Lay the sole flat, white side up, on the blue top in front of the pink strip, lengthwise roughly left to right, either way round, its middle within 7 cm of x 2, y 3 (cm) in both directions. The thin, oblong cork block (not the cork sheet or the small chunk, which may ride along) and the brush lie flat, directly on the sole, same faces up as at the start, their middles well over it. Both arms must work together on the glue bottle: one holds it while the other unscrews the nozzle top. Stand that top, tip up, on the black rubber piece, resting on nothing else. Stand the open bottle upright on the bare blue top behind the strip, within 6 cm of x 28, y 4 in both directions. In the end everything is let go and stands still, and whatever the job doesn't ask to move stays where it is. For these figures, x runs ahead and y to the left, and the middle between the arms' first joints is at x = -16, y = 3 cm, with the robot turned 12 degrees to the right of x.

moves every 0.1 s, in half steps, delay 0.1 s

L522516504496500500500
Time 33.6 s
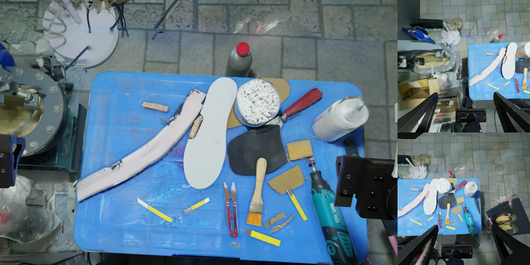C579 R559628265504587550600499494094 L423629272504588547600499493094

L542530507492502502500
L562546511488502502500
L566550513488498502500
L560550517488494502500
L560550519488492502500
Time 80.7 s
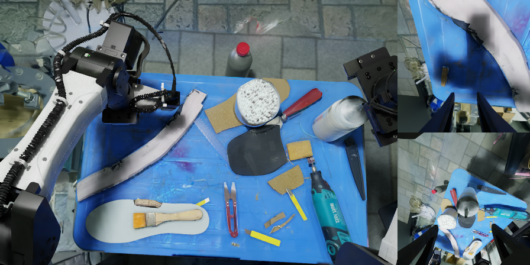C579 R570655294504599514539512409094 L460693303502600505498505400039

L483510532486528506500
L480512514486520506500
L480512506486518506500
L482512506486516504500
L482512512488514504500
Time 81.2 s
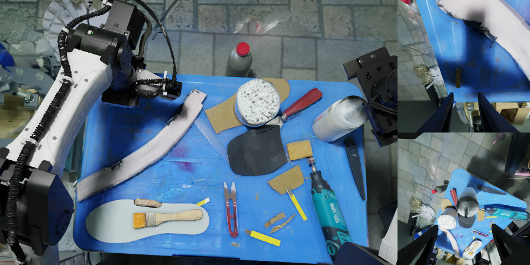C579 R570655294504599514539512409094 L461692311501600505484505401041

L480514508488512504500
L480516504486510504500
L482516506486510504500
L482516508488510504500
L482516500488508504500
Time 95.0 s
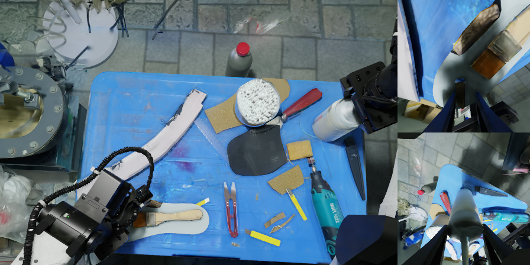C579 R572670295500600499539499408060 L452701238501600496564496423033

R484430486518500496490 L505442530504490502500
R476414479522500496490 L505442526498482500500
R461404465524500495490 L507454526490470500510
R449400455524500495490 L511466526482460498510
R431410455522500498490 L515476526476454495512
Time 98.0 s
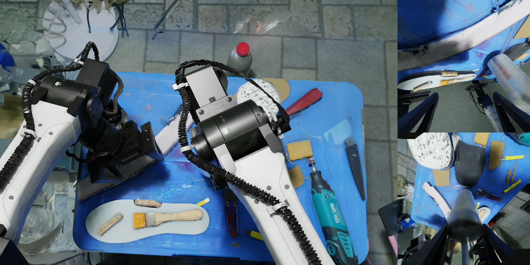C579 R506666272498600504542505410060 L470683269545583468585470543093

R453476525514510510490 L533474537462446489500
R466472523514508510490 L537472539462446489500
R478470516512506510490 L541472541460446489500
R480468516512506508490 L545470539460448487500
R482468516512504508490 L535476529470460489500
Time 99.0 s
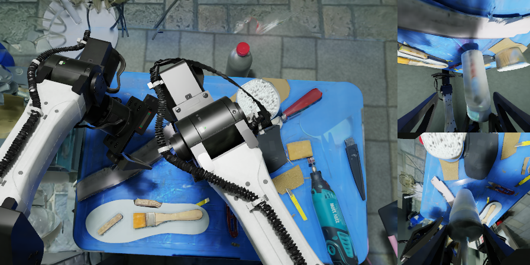C579 R499665276495599509538511408060 L481676278567569471551487585093

R498490502 L525488523492486490500
R498492500 L524488521492488490500
R500494500 L526488521492488490500
R500494498 L528488521492488490500
R502494498 L528488521492490492500
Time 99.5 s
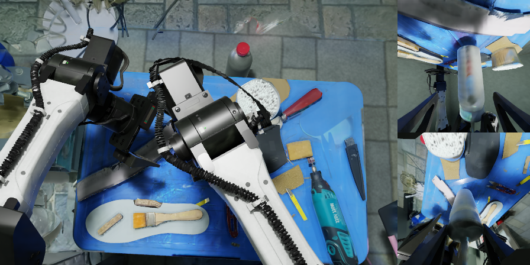C579 R498664276494599510538512408060 L484675280570565472544491589093

R502494498 L522490522494492492500
R502494498 L516492520498494492500
R502496500 L512494518498496492500
L510494516500498494500
L510496514500498494500
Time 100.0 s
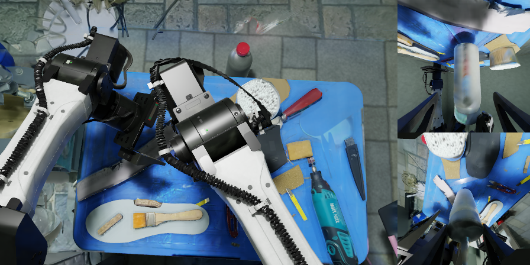C579 R498663276493599511538513408060 L486674280572564473541493591093

L508496516500498494500
L508496512
L506496510
L502498504
hold
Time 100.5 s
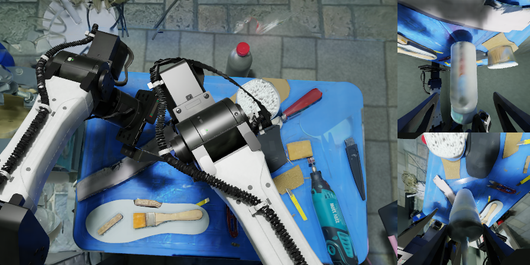C579 R498663276493599511538513408060 L487673282574562473540492591093

hold
hold
L506508496
L512516492
L520526484
L525534475
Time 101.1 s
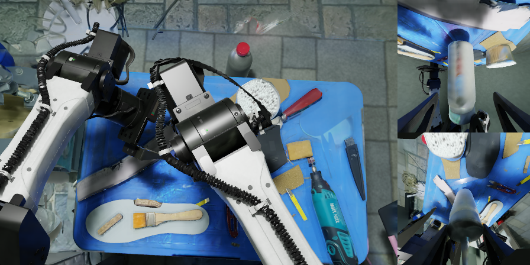C579 R498663276493599511538513408060 L488674283574562474539491591093

L527534473
L530526479
L528522485
L528518487
L522514490
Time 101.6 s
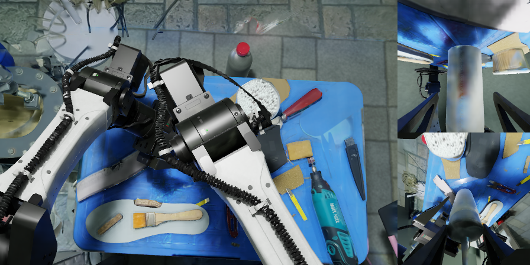C579 R498663276493599511538513408060 L494681279573562472540493591093

L518510490
L510504490
L504500490
L500498490502500500492
L500498490500500500492
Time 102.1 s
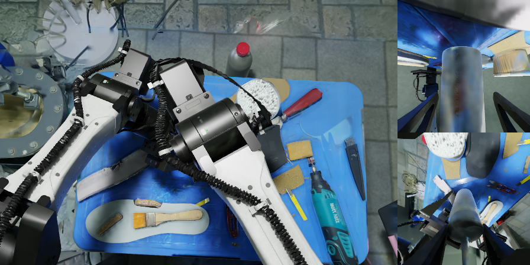C579 R498663276493599511538513408060 L497683279574562473540492592091

L498496488500500500484
L498494490500500500484
L500492494502500500484
L500488498504500498484
L500490500504500498484
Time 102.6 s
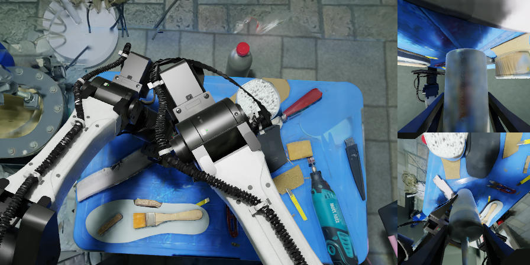C579 R498663276493599511538513408060 L497684277574562473539494592064

L500494500502500500484
L500496500502502500484
L500496500502502500484
L500496500502502500492
L500496500502500500492
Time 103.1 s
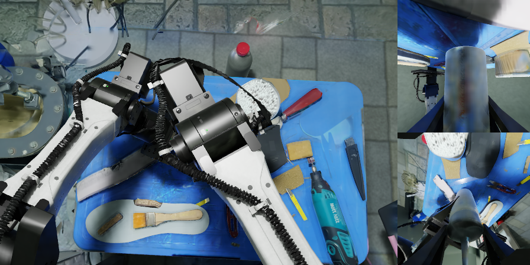C579 R498663276493599511538513409060 L497683277574562473539493592054

R500502498502480496490 L500496500502500500492
R500500498504460494490 L500496500
R502502500506422490490 L500496500
R502502500508392486490
R502502498510366482490
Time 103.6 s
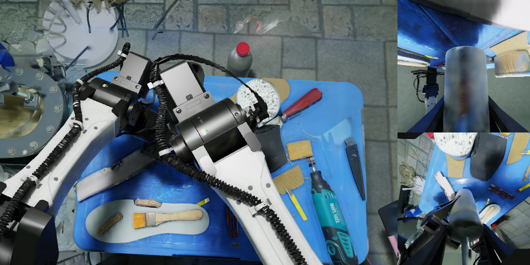C579 R498663276493599511555513417060 L497683278573563474539493592054

R502502498510350480490
R504502498512346478490
R504502498512344478490
R504502498510362480490
R504504498508382482490
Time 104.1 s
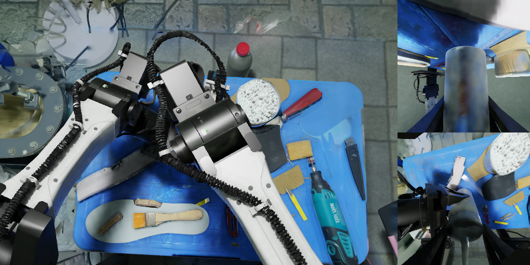C579 R498663276492599511599509489060 L497683277573563474539492592054

R506504498506420486490
R506504500504452490490
R506498498502474492490
R508492498500486494490
R508482496500492494490
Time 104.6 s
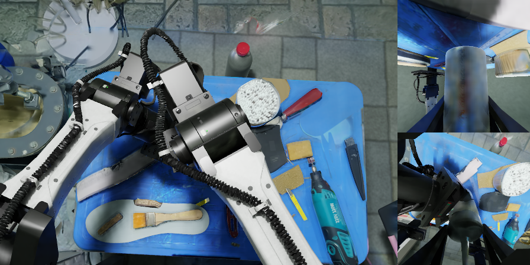C579 R497663276492599511595505530060 L497683277573563474539492592054

R508474496500496496490
R508480496
R508484498
R508486496
R508482496
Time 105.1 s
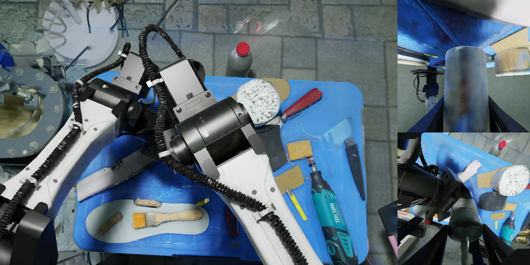C579 R498659276492599511595505531060 L497682277574562474539492592054

R506486498
R506486498
R506488496
R506494496496498494490
R508502494494498492490
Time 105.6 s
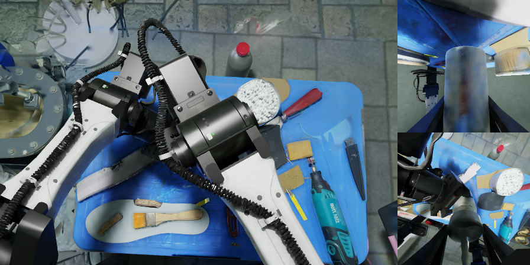C579 R497655276490599513595505532060 L497682277574562474539492592054

R510508494494498492490
R510514494494500492490
R510514494494500492490
R510514494494500492490
R508514494494500492490
R506514496494500494490
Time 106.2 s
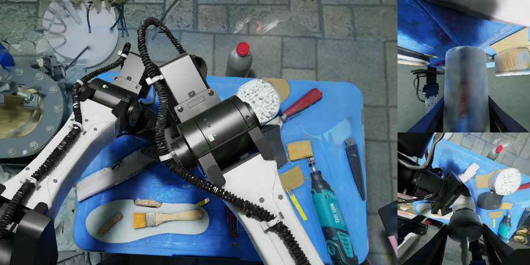C579 R498654276491599513595504532060 L497682277574562474539492592054

R502512498496500496490
R500510500
R500504500
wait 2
R516504500498498500490 L488502510498496500490
R534506499496496498490 L476502523496492498490
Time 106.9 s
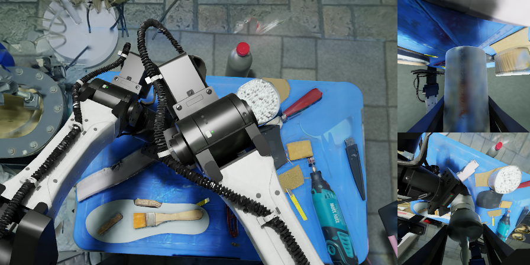C579 R499655275493599511595503532060 L497682277574562474539492592054

R556514499496492496490 L459500537494486496490
R574514500496490498490 L445500551494482496490
R578530496494484496490 L443494557492480490490
R570538500496476498490 L449488557492480488490
R540518503504478504490 L471492541492488488490
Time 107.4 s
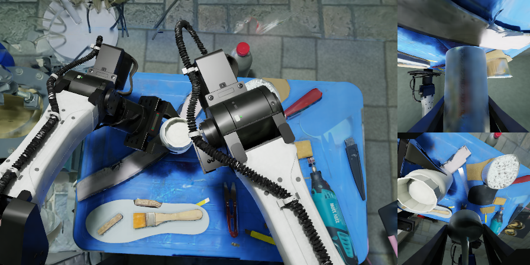C579 R511662275499600502593500536060 L487683285576562481529493595054

R530520509510476506490 L471498537490488490490
R526526513512472508490 L469500539490488490490
R526530511510474506490 L469500539490486490490
R530540517508474506490 L461502547492484488490
R526540519510472506490 L461504545492484488490
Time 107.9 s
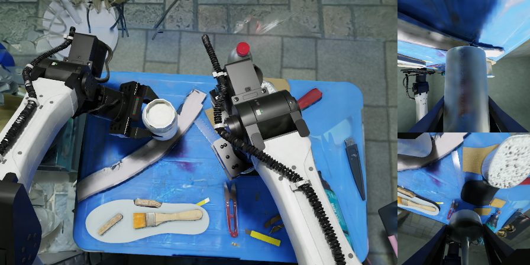C579 R520673273501600496587501549060 L479683292579560487519495598054

R524538517510476506490 L467504543492486488490
R518530518510478504490 L469504539492486490490
R512522520510482504490 L475502537492488490490
R510518520510486504490 L477502533492488490490
R512516518508490504490 L479502530492490490490
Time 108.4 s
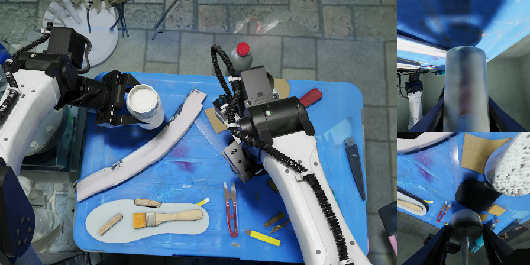C579 R524681273501600495580502561060 L472684299581558494510496599054

R510512514508492502490 L486502522492492490490
R506506512506496502490 L490502520492492490490
R502502510506498502490 L490502518492494490490
R502500510506500504490 L488502520492492490490
R502500510506500504490 L486502522492492492490
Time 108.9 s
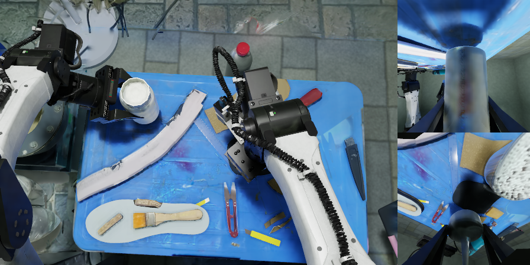C579 R525683274501600496577501564060 L469684302582557496507497600054

R502500508 L486502520492492492490
R500498506 L490502518492492492490
R498496504 L496502514492494492490
R496494502 L498502510492496492490
R498494502 L500502510492496492490
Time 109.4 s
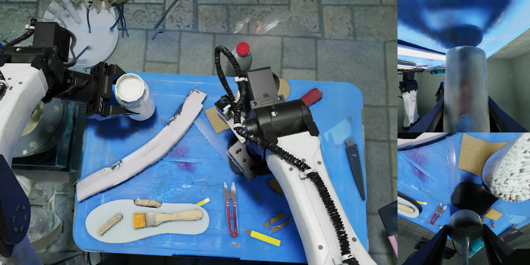C579 R526684275501600498577501564060 L467684304583556498504497600054

R498494500 L500502510492496492490
R500494500 L500500510492496492490
R498494498 L500500508492496492490
R498494498 L500500502494498494490
R498494500
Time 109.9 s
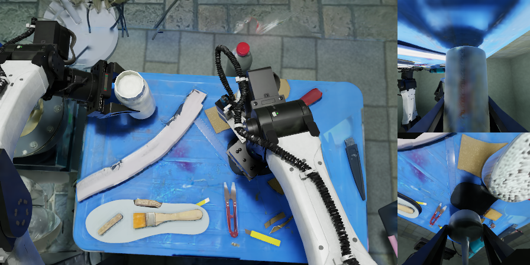C579 R526684275501600498577500564060 L467685305584554498503499600054

hold
hold
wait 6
R500512500
R500522500
R500540500 L500502500
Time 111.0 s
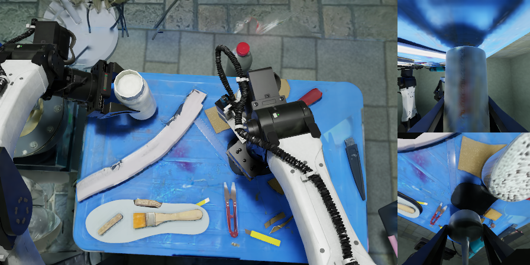C579 R526683275500600499577500564060 L467685305585553497503501600054

R500554500 L500506500
R500564502 L500512500
R498568506 L500516500
R498570508 L500520500
R498570508 L500522500
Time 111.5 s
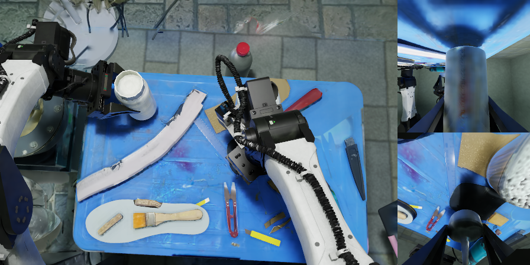C579 R526691274500600499577500564060 L467686305585553497503501600054

R498568508 L500524502
R498562504 L500526502
R498552504 L500528500
R500544502 L500526498
R500538500 L500522496
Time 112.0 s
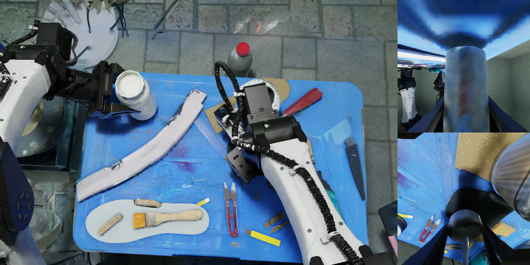C579 R526698275500600501577500564060 L467688306585553497503501600054

R500534496494500498490 L500520496
R502530494492500498514 L500518496502500502540
R502530494492500498513 L500518496500500502540
R502528492492500498510 L500516496500500502524
R502528494492500498500 L498512498
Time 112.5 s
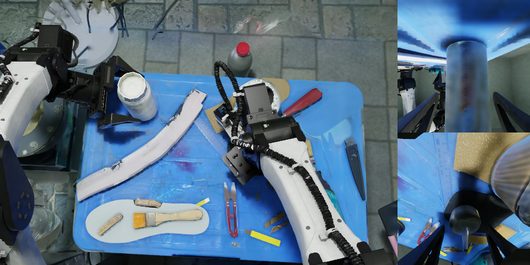C579 R526699276500600501577499564072 L467689305585552497503500600092

R502522494494500498500 L498510498
R500514496 L498506498
R500492498 L488500498
R500474500 L478494498498498504500
R500452498 L462482497498496504500
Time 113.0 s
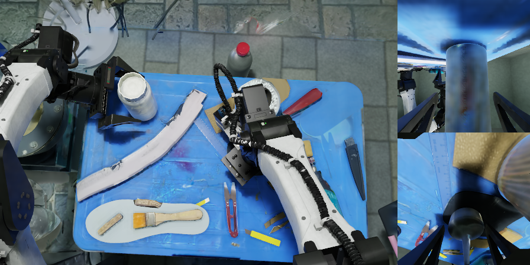C579 R526702275500600499577501564072 L467689305585552498503500600093

R500430500 L450470493498494504500
R502408498 L440458489
R506394494 L438446485502498504500
R520388480 L442438485506500504500
R531390469 L450438483506502504500
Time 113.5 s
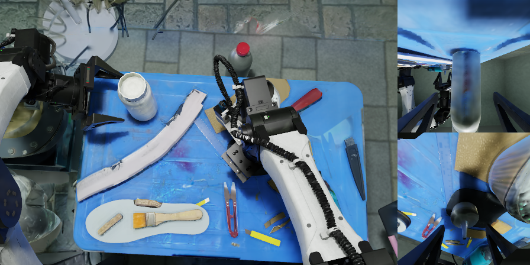C579 R526694276500600498577501564072 L456688305586551502496504600093

R529414469 L470444483506504504500
R529426465 L486450486508506506500
R527434465 L496456488508506506500
R529434467 L498458492508506506500
R527434471 L498460494508506506500
